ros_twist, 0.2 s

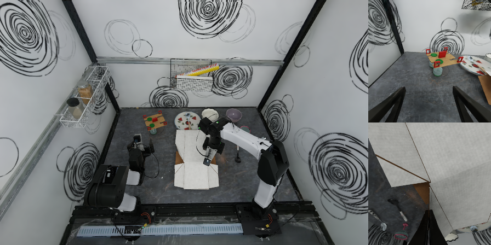R 273 -94 126, 2 -3 -100, 44 90 -2, 3. L 354 300 123, 98 8 -18, 9 -100 3, 91. Camera -138 82 884, 64 -3 -77, -2 -100 2

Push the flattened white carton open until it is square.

right_twist: {linear: {x: 0.008, y: -0.002, z: -0.023}, angular: {x: 0.00, y: 0.00, z: 0.00}}
right_gripper: {position: 0.000}
left_twist: {linear: {x: 0.008, y: -0.027, z: 0.083}, angular: {x: -0.19, y: 0.07, z: -0.12}}
left_gripper: {position: 0.090}
